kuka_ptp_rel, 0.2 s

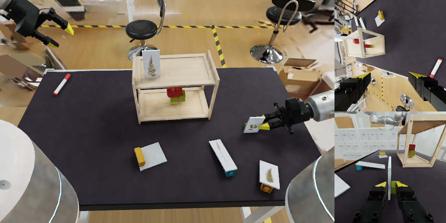R joints -88 78 -51 81 -10 15 -48, 636 -355 49, -7 92 -39, 100 7 -2, 21. L joints 90 78 5 77 52 14 94, 848 397 302, 19 -56 -80, 0 82 -58, 86. Camera 136 27 740, 64 -1 -77, -2 -100 0

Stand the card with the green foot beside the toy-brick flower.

R: PTP_REL {A1 -0.03, A2 -0.17, A3 0.06, A4 -0.26, A5 -0.09, A6 -0.33, A7 -0.07}
R: GRIP(0.0)
L: GRIP(86.6)
